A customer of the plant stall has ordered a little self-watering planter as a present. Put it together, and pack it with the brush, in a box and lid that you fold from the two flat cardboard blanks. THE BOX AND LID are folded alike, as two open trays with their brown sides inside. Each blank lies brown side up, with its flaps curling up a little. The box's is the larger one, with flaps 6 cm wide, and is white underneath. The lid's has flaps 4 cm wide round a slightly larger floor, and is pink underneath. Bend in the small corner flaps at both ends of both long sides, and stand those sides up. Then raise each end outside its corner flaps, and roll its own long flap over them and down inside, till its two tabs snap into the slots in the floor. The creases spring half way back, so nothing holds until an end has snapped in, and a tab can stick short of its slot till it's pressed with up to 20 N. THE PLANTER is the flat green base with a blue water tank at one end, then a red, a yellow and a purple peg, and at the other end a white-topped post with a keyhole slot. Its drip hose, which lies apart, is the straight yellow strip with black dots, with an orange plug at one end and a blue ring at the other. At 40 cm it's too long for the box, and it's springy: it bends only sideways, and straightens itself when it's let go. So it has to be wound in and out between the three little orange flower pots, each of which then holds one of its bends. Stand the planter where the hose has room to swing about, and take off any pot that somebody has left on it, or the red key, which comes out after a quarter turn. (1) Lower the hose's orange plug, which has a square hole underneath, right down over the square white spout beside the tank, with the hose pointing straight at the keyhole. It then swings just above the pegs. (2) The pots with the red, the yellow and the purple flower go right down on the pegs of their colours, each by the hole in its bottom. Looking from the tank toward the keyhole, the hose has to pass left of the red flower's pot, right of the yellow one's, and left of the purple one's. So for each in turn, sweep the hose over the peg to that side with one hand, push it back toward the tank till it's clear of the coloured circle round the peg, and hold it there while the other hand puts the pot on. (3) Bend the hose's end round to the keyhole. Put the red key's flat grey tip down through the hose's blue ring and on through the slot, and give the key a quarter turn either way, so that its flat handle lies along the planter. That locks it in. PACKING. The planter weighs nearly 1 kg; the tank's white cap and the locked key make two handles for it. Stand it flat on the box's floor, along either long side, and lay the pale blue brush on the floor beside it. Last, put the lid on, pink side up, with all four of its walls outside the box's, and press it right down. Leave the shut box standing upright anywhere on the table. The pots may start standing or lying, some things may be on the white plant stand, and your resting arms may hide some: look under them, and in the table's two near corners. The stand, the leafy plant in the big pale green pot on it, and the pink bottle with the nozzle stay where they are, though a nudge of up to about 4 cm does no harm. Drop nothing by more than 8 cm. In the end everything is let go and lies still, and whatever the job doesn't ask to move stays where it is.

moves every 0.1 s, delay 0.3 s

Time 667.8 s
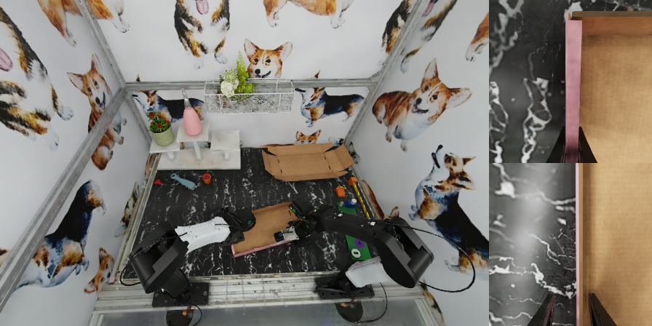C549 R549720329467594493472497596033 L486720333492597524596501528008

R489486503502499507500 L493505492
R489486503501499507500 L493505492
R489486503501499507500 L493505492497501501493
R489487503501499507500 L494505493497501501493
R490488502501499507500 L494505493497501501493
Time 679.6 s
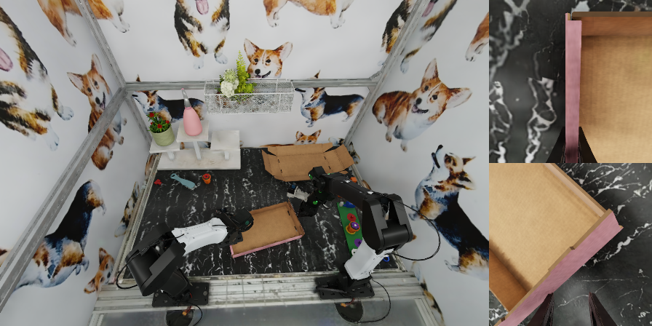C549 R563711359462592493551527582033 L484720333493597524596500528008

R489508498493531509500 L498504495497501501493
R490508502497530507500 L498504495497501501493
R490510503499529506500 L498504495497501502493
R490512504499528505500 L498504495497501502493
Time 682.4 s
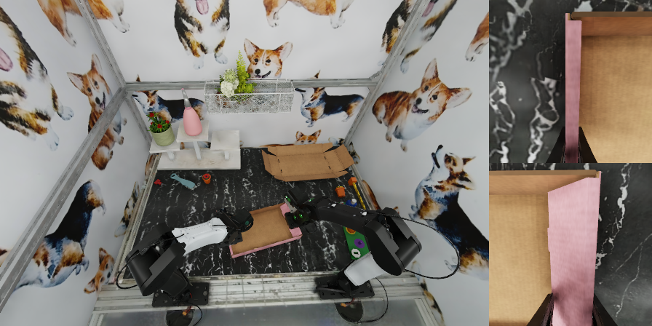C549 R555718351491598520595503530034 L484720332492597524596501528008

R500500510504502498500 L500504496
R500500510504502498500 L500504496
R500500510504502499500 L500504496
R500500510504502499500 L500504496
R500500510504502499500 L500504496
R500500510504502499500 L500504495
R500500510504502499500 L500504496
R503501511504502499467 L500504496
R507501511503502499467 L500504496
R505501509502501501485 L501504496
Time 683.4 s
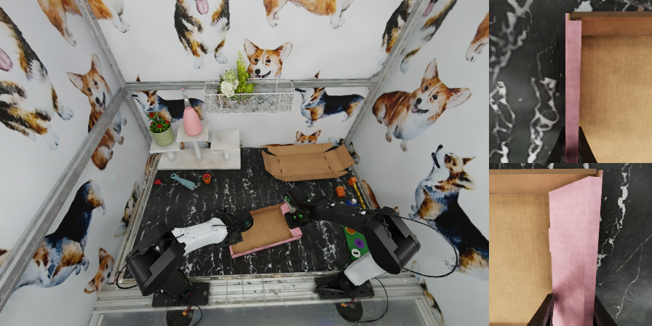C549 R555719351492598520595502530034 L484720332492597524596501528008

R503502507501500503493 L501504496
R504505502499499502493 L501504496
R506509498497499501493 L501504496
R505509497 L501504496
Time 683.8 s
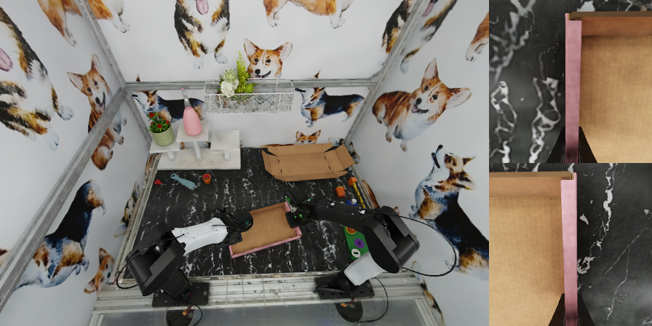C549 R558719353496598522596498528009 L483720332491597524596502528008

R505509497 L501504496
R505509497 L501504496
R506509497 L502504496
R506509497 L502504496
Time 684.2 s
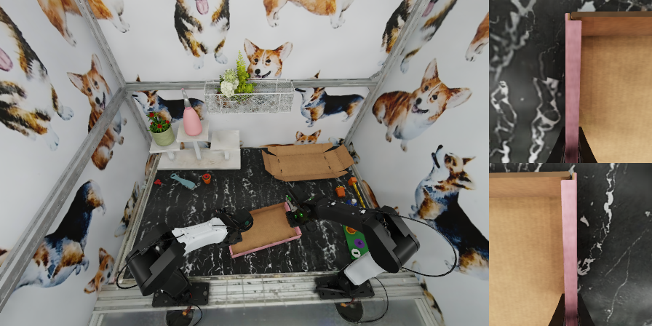C549 R558719353494598521596500528009 L483720332491597524596502529008

R505509497 L501504496
R505509497 L501504496
R506509497 L501504496
R502500498499500500540 L501504496
R498491499500500501540 L501504496
R500474500500500501540 L501504496
R502457500500500501524 L502504496
R521448504501500501518 L501504496
R540449504500500500507 L501504496
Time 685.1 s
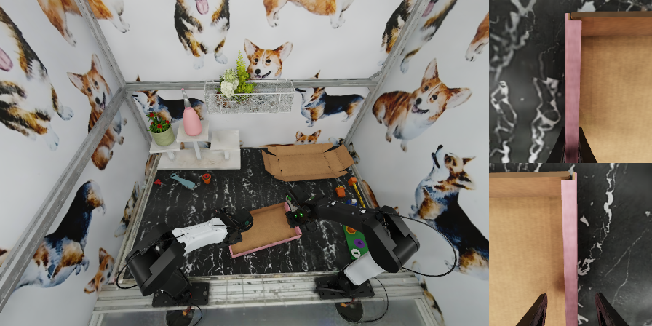C549 R558719353494598521596500528049 L483720332491597524596502529008

R559465508496501499500 L501504496
R562477511493500499500 L502504496
R558490518491499499500 L502504496
R553498524490498500500 L501504496
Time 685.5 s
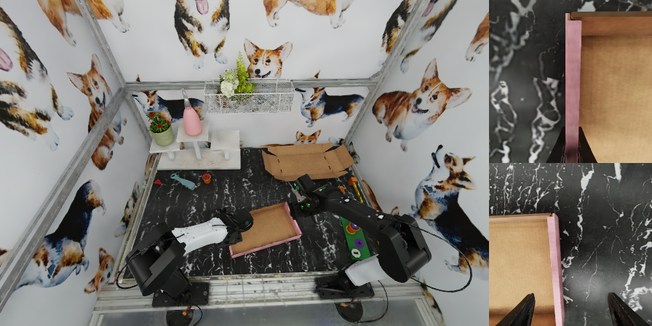C549 R564704359494597525597500524070 L483720332491597524596502529008

R550504528489498501500 L501492496
R550505530490499502500 L501480496
R550502531491500502500 L498467499497502500493
R549501532491501502500 L496456504498503498493
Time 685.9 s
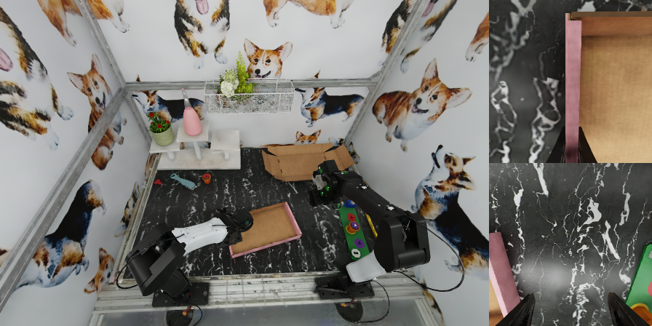C549 R586700369499598520599498516070 L483720332491597524596502529008

R549502531491502502500 L486460515497512498493
R549503530490502503500 L477469524495520498493
R547505526490503503500 L471480531494527498493
R545506524489503503500 L471485535493532497493
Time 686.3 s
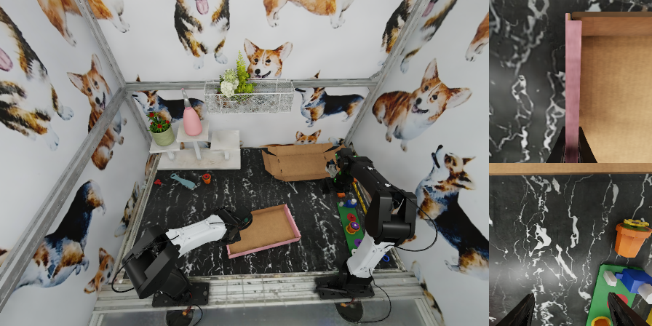C549 R604701383501599513600498509070 L480714331489597519596506525008

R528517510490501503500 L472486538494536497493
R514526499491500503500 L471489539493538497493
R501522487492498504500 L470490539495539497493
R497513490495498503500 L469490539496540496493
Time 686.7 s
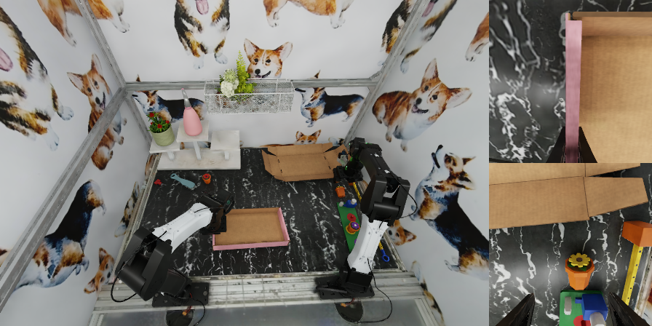C549 R622703399502600509600498502070 L467710339490599511599509507008

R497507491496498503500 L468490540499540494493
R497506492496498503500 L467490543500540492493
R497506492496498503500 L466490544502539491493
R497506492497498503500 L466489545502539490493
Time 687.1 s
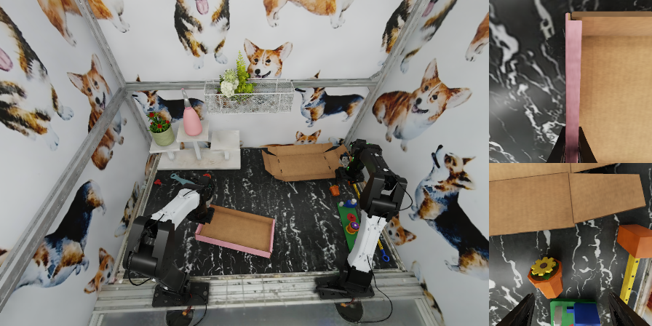C549 R625708399501600505600499501070 L453710348494600502597507475008

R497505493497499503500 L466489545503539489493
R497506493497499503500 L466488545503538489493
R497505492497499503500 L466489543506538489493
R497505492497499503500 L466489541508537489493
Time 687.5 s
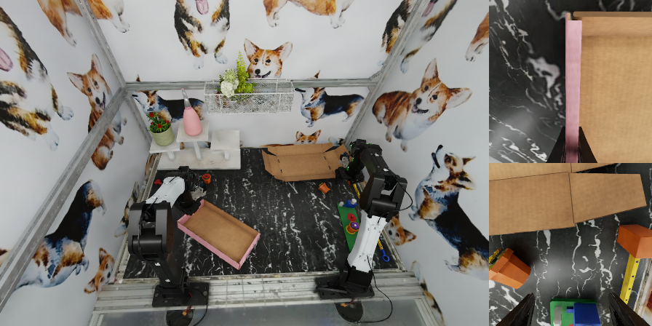C549 R625708399501600505600499502070 L438710358499600497583499445008

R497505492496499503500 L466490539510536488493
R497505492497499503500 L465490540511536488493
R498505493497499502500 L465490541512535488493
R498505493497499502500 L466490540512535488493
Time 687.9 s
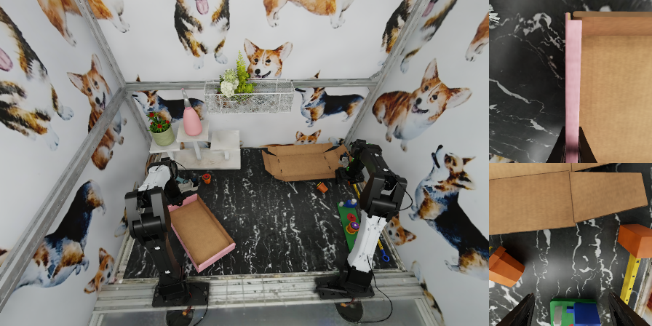C549 R625708398501600505600499502070 L424710369507600497560493420008

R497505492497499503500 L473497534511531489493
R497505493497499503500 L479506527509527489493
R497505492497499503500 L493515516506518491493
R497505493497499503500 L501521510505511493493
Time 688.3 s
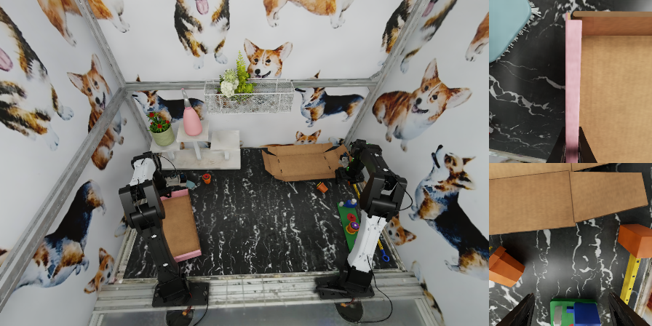C549 R625708398501600505600499502070 L409711381514599501531496405008

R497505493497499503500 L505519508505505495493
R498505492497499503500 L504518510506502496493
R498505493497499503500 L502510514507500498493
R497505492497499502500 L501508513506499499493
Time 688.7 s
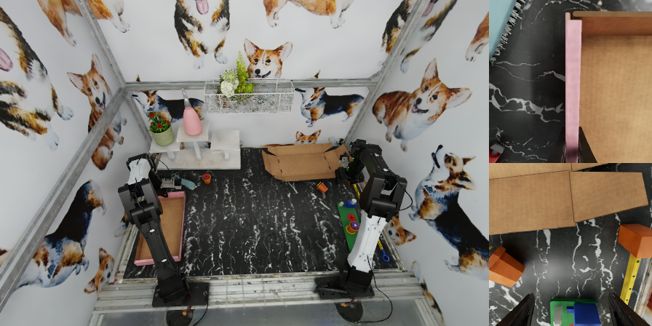C549 R625708398501600505600499502070 L405718383521598499513496401008

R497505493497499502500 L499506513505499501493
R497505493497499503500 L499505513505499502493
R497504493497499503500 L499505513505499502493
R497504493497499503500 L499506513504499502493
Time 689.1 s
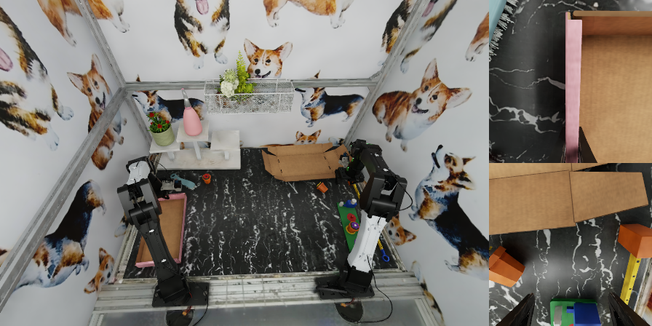C549 R625708398501600505600499502070 L405720383525597500512497401008

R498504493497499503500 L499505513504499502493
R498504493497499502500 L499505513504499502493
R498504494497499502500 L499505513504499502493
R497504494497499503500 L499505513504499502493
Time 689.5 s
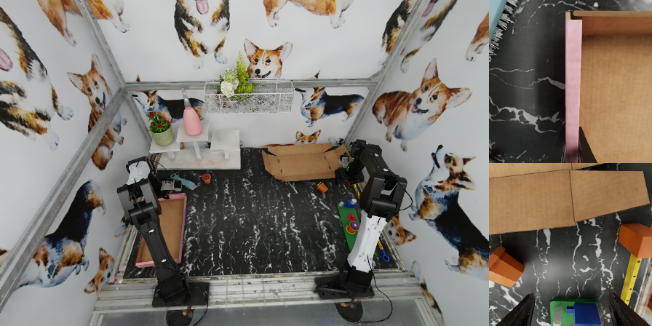C549 R625708398501600504600499502070 L405720383525597501512498401008

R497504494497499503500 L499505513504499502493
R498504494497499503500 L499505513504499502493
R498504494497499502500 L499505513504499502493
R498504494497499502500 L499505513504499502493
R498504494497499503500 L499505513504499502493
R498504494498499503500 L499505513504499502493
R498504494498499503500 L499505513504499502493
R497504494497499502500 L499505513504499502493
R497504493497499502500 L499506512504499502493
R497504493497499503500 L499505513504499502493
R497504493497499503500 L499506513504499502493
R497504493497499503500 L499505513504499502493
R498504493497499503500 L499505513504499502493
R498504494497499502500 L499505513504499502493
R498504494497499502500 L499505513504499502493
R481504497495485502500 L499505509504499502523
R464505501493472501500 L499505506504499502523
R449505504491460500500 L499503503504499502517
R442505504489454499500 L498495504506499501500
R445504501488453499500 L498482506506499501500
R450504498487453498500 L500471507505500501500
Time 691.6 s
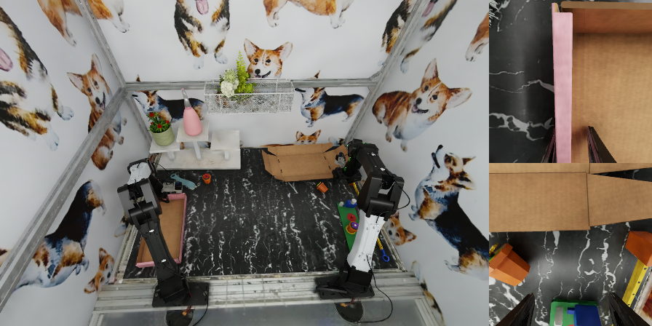C549 R620709400502600503599497515070 L406723381525597499512496401029

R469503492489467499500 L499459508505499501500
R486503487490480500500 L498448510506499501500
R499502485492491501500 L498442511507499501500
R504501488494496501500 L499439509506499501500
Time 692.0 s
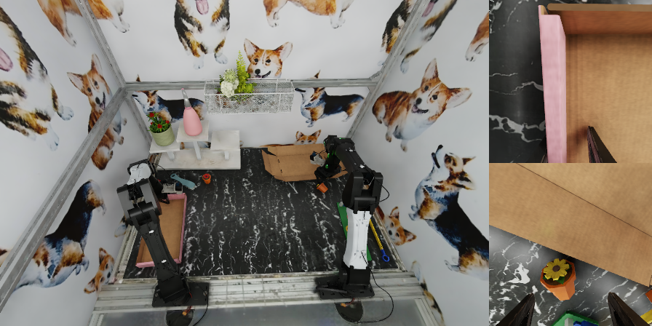C549 R601709405505600499582497558070 L406722380525597499511496401029

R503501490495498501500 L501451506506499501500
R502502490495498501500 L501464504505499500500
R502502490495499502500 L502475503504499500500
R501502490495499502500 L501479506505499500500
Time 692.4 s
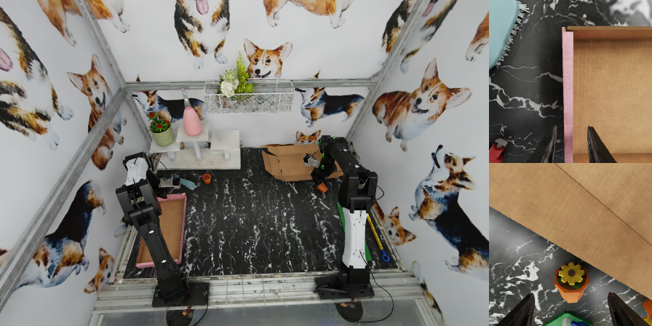C549 R598710404506600496574498567070 L405711382524597500511497401029

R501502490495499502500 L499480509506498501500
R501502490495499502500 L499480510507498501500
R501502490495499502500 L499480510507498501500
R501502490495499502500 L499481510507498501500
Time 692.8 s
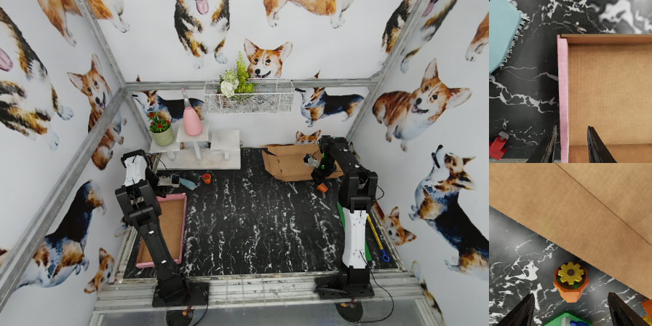C549 R598710404507600496574498567070 L406709380525597498511495401029

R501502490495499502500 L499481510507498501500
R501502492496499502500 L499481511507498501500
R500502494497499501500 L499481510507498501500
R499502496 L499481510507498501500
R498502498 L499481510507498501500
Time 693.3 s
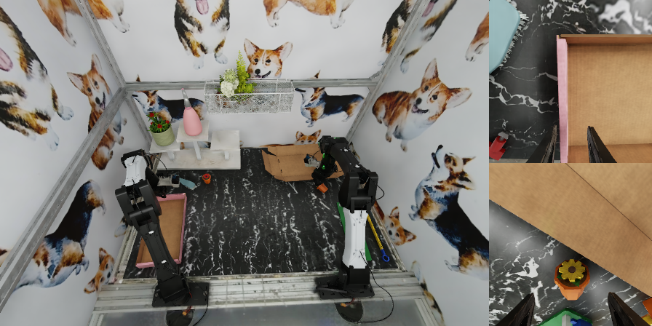C549 R599710403507600494574499567070 L406709380525597498511495401029

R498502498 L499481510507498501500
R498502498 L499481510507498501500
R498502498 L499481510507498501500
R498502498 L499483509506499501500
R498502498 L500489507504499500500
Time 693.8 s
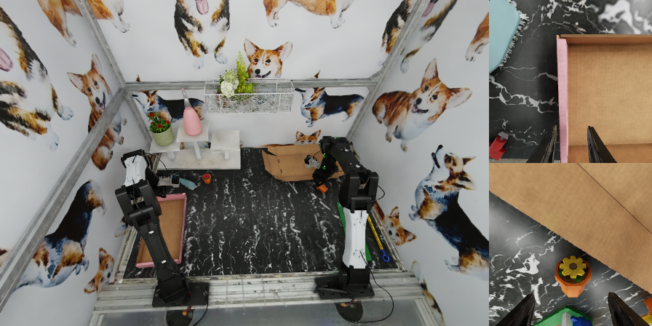C549 R599710402507600493573500568070 L406708381525597498511495401029

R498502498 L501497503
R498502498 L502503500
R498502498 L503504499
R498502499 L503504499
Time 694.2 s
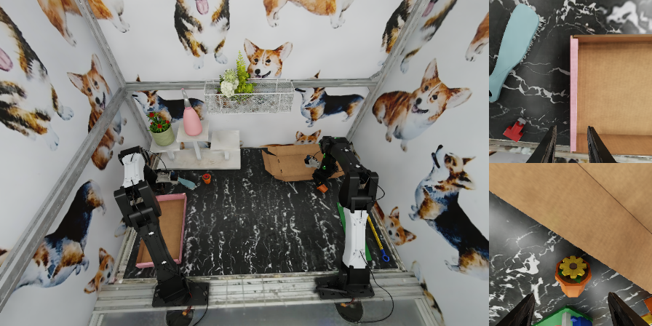C549 R599710402507600493573500568070 L405703383522597504511502401029

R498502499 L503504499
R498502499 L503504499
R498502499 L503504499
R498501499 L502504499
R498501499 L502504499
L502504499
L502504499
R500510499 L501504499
